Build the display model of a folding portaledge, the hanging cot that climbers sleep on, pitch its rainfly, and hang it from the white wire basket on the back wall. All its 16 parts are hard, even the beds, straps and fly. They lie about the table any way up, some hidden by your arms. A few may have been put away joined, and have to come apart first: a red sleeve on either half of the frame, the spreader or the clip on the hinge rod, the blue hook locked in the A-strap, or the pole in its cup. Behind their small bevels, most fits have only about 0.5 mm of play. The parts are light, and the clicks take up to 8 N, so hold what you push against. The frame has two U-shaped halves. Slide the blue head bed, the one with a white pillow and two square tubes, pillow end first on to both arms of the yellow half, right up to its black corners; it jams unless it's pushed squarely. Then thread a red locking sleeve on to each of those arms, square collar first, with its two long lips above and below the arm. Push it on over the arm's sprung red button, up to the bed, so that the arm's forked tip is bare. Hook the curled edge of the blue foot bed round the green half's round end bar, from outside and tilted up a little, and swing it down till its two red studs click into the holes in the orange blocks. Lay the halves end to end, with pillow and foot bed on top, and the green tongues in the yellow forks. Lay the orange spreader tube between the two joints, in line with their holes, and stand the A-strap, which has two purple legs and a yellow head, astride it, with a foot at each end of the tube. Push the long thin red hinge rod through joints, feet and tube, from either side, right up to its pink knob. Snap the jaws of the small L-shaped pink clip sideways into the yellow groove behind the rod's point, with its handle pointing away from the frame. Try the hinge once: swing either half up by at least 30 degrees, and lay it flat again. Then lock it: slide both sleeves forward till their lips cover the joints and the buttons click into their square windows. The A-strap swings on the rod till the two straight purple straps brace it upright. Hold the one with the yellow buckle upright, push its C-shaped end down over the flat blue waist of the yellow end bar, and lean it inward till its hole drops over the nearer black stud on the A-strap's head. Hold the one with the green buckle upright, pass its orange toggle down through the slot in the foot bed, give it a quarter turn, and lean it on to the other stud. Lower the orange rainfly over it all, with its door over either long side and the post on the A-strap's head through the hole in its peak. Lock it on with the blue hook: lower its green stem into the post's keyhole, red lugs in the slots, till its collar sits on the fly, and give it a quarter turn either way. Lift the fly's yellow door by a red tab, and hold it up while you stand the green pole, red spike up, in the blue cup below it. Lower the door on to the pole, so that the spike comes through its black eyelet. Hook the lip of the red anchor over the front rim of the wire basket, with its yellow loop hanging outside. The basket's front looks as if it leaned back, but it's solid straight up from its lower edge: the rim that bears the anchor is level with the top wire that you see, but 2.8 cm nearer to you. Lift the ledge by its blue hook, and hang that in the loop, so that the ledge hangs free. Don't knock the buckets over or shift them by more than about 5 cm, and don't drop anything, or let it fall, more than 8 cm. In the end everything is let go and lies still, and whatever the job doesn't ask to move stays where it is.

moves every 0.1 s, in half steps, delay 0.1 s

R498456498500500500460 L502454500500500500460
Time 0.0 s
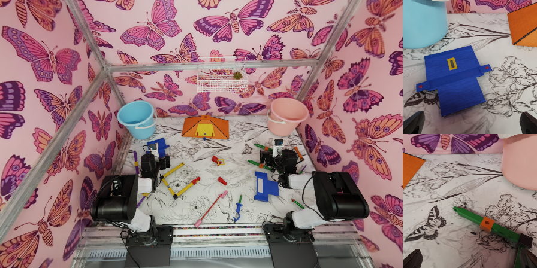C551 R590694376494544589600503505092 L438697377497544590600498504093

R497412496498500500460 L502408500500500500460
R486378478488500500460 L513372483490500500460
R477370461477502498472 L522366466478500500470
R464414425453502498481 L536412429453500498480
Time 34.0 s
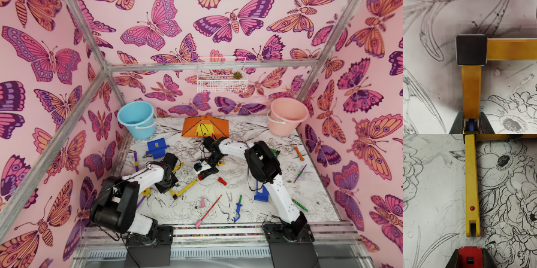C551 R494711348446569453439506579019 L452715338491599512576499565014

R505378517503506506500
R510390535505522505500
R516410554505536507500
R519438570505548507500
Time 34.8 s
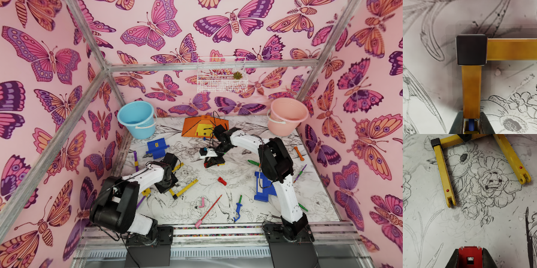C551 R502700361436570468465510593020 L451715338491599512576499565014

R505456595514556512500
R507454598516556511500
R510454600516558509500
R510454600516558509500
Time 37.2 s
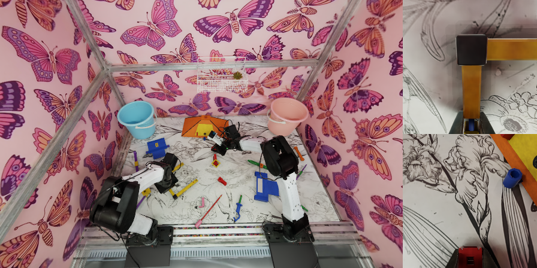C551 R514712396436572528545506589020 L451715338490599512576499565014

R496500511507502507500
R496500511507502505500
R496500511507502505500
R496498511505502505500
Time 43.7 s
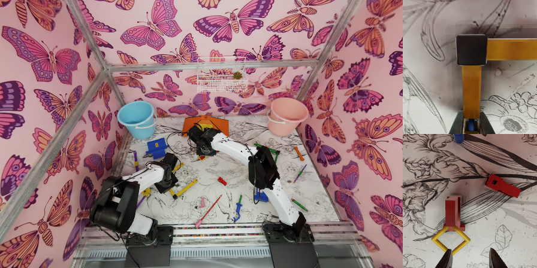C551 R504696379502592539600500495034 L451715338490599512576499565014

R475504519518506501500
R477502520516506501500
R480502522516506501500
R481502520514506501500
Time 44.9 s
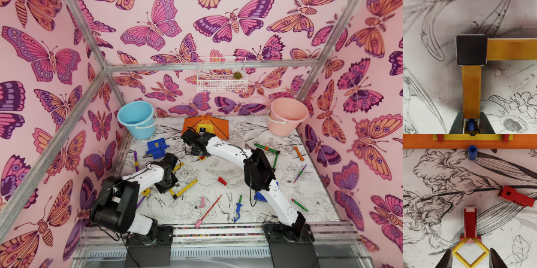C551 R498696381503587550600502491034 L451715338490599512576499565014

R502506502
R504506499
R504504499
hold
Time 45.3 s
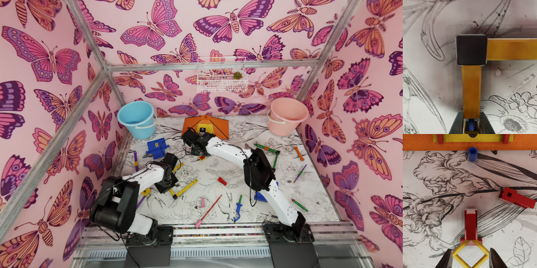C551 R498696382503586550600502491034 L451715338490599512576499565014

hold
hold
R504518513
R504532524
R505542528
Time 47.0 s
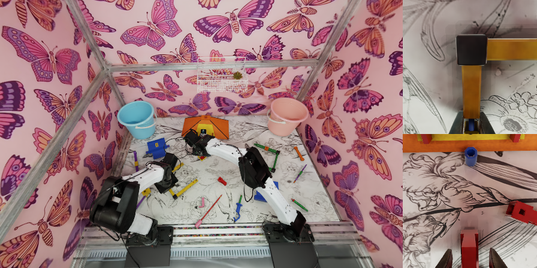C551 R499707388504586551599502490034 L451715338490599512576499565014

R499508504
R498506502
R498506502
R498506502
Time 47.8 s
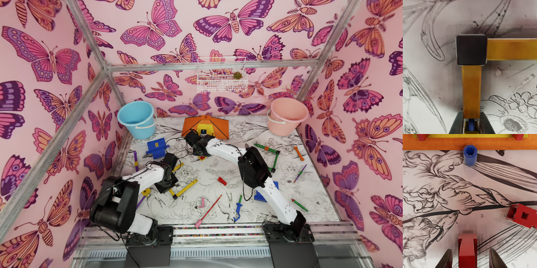C551 R499708389504586550600501491034 L451715338490599512576499565014

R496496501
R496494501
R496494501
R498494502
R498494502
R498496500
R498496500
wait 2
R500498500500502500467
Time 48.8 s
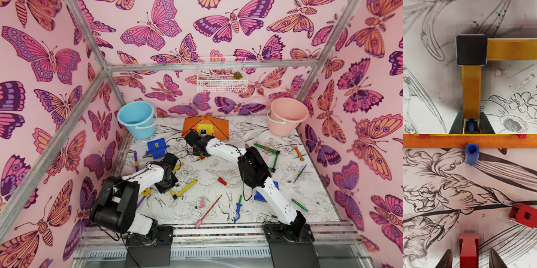C551 R499709389503587550600501491034 L451715338490599512576499565014

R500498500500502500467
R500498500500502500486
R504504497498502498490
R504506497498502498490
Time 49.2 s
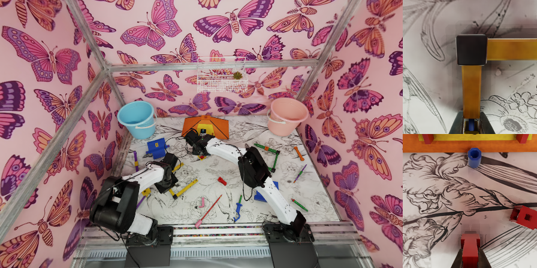C551 R499708389502586550600502491012 L451715338490599512576499565014

R504506497498502498490
R504504497
hold
hold
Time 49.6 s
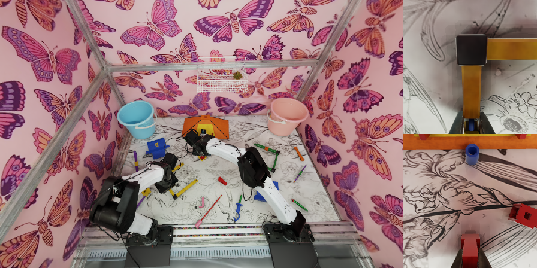C551 R499708389503587550600502491012 L451715338490599512576499565014

hold
R495476497
R493454495502498500490
R513438504
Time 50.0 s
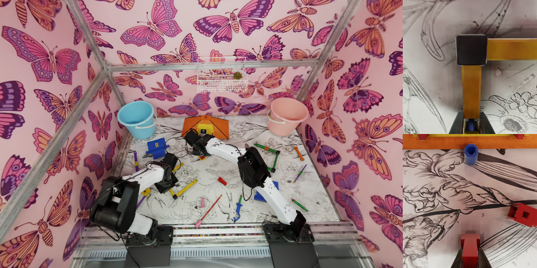C551 R499707389503587549600502490012 L451715338490599512576499565014

R538436509500496498490
R566442515500492498490
R583436522502488500490
R588432529505486503490
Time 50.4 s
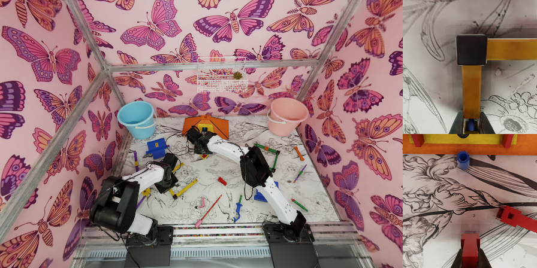C551 R504705389506588547600498492012 L451715338490599512576499565014

R578430539510482508490
R569438536510480510490
R564446531510478508490
R564454531510478508490
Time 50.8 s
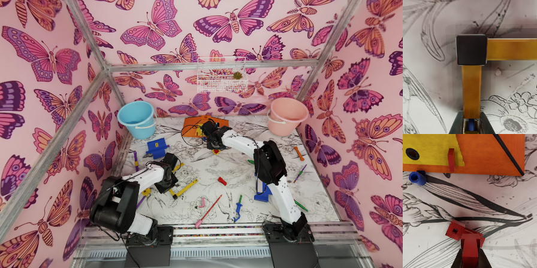C551 R520700394505589546600498495012 L451715338490599512576499565014

R565458533510476508490
R565460533510476508490
R567464535512476508490
R567470533512476508490
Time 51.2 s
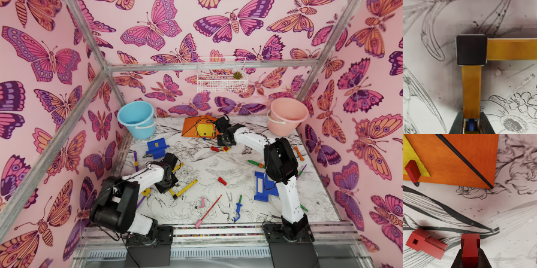C551 R534700398501589545600498501012 L451715338490599512576499565014

R563474531511476506490
R561478534512476508490
R561482534514476508490
R560484530514476508490
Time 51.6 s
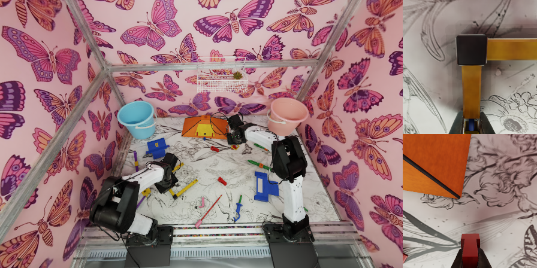C551 R547702402497590543600499507012 L451715338490599512576499565014

R556484529514476508490
R544482529516478507490
R531480527516480507490
R520480523513482506490
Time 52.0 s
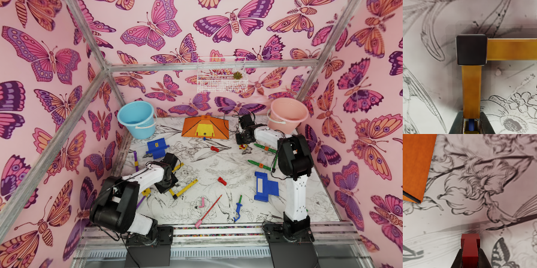C551 R559706405494590543599500513012 L451715338490599512576499565014

R511478518513482506490
R504488513511486506490
R497494509511488504490
R495500505509492504490
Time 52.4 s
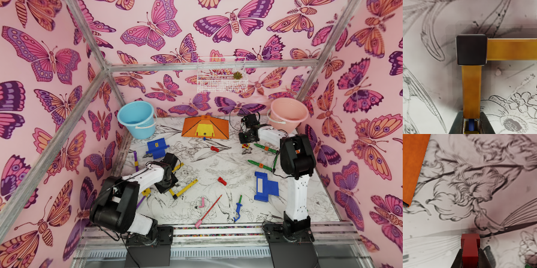C551 R563707407491589545599501517012 L451715338490599512576499565014

R493502505509492504490
R493506505507494505490
R495510505507494503490
R495510505507494503490
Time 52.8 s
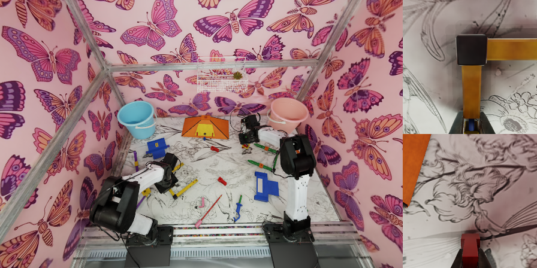C551 R562707408490588546598501518012 L451715338490599512576499565014

R496510503505494503490
R496508501503494504490
R496506501503494504490
R496506501503496504490
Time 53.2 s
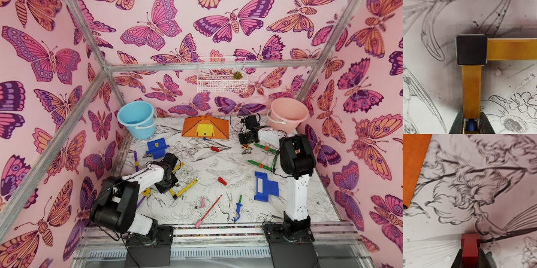C551 R562708408490588547598501519012 L451715338490599512576499565014

R498506500502496502490
R498504500
hold
hold
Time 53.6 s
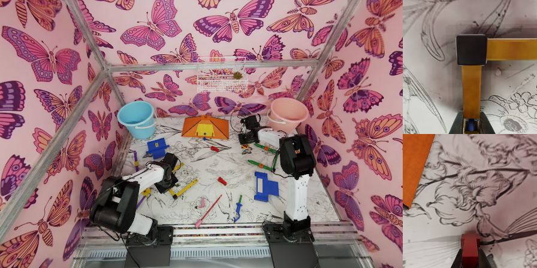C551 R562708408489587548598502520012 L451715338490599512576499565014

R500504498
R501504496
R501504496
R501502496
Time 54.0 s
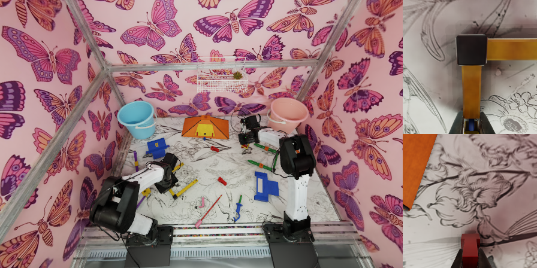C551 R562708409488587548598502521012 L451715338490599512576499565014

R501504496
R501502496
R501502496
R501504496
R501502496
R501502496
R501502496
R501502496
R501502496
R501502496
R501502496
R501502496
R501502496
R503490508504502499532
R504476520510502500532
R504474520510502500524
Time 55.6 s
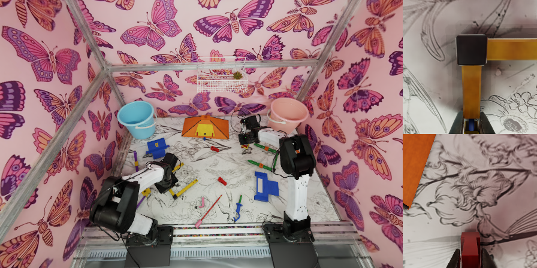C551 R562709408488587547598502521030 L451715338490599512576499565014

R503472526513502502500
R501472526513502502500
R499472527514502501500
R493454519513500502500
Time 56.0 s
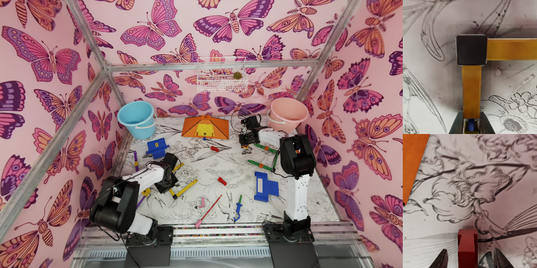C551 R563709407489588546598502520042 L451715338490599512576499565014

R490438512511498502500
R479422487504494501500
R468402467500490498500
R457404453499484496500
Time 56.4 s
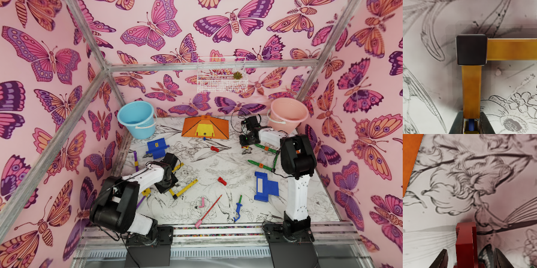C551 R563709404490590542598502520042 L451715338490599512576499565014

R441420443499478494500
R437446434497474492500
R457468451497482494500
R464480446495482493500
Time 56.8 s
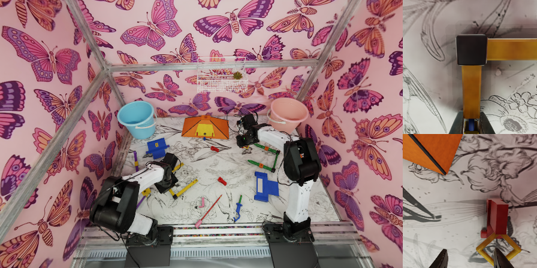C551 R555700395488592537595501530042 L451715338490599512576499565014

R463478444495482493500
R453474433494478491500
R457468451499480494500
R456468449499480494500
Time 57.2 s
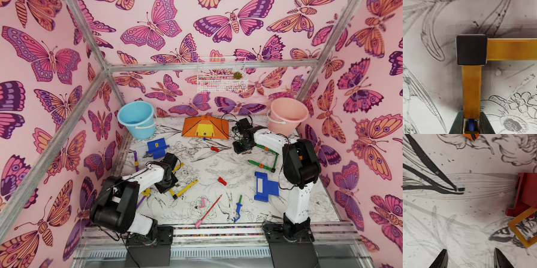C551 R549702385488596527592500539042 L451715338490599512576499565014

R462472444497482492500
R455476431492478491500
R462474448497482494500
R462476446495482495500
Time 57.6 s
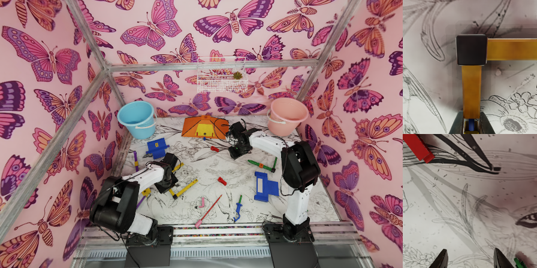C551 R543702376490597520588499547042 L451715338490599512576499565014

R463476442495482495500
R453476429493478493500
R460474444495482497500
R461476440495482495500
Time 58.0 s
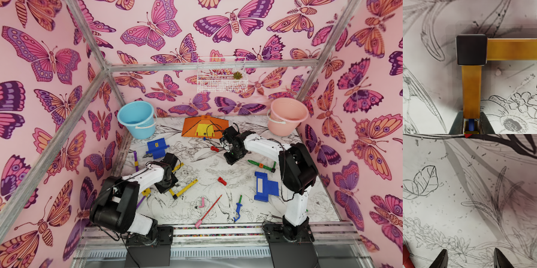C551 R536702367492599513583500556042 L451715338490599512576499565014

R463476440493484495500
R458476434491482496500
R460474444493484497500
R463474454496486499500
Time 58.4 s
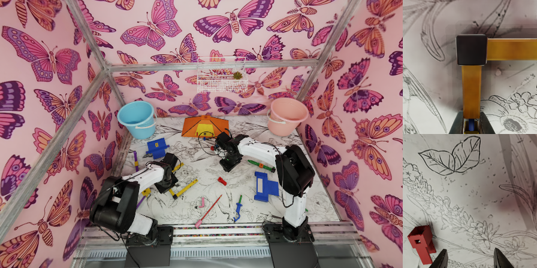C551 R531703357496600505577500564042 L451715338490599512576499565014

R467474465498490500500
R466476469498492500500
R466476471498492502500
R469478477498494502500
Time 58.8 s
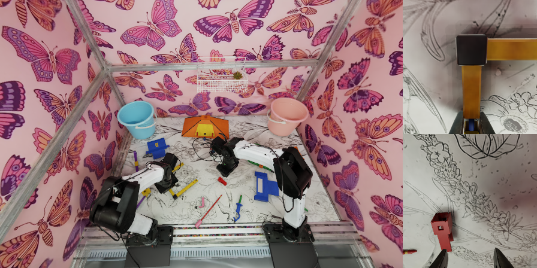C551 R527702350499600501573500569042 L451715338490599512576499565014

R474482482498496502500
R477484484498496502500
R475486484498496502500
R475488484496494503500
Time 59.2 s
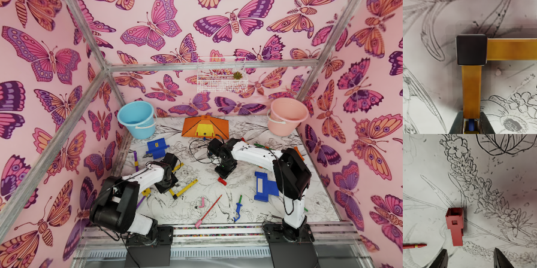C551 R525701347500600499571501571042 L451715338490599512576499565014

R474490482496494503500
R479492487
R484492491
R485492497
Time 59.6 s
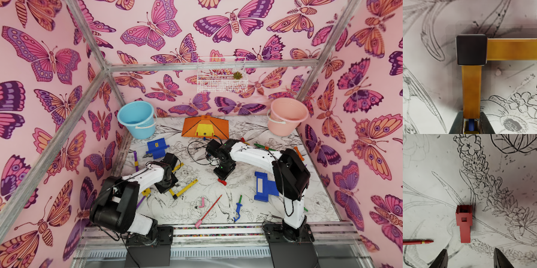C551 R524701345500600498569502572042 L451715338490599512576499565014

R486492499
R486492499
R484492499
R486494499
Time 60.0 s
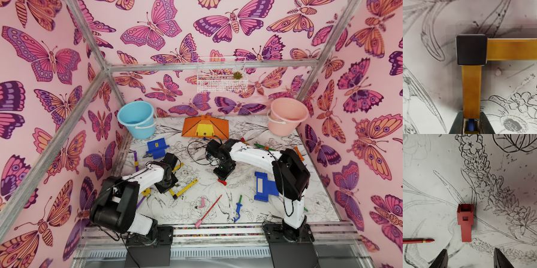C551 R523700345500600498569502572042 L451715338490599512576499565014

R490498500
R496500499
hold
hold
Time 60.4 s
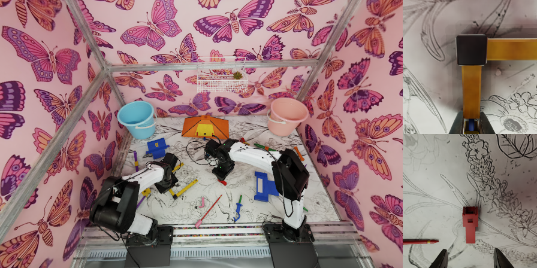C551 R522700345499600498569503573042 L451715338490599512576499565014

hold
R500522502502502500500
R498540502
R499554504504502499500
R500556502
R501548504
R499536506507500503500
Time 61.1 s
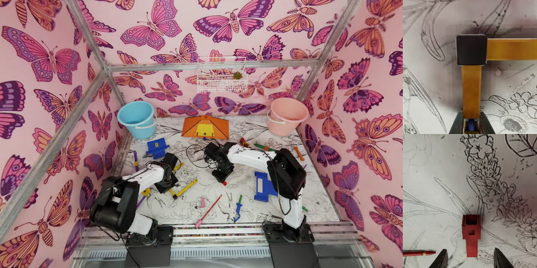C551 R522706344500600497569503572042 L451715338490599512576499565014

R499532508507500503500
R501526506
R501524506
R503526506
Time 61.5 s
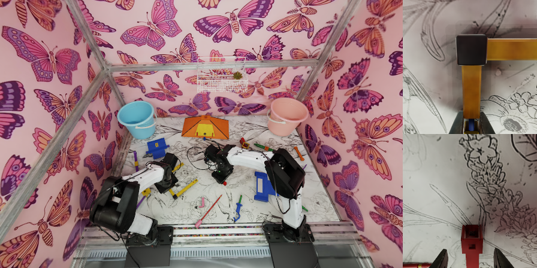C551 R521710345498600498569503572042 L451715338490599512576499565014

R505528503
R505530503
R506522501
R506516501
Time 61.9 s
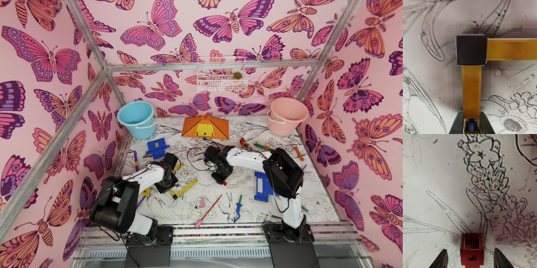C551 R521712345498600499569503572042 L451715338490599512576499565014

R506512501
R506510501
R506510501
R506508501
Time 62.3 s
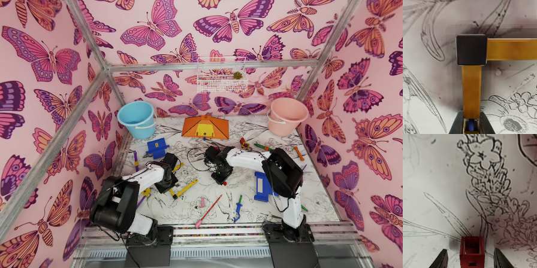C551 R521713345498600499569503572042 L451715338490599512576499565014

R504504501
hold
hold
hold
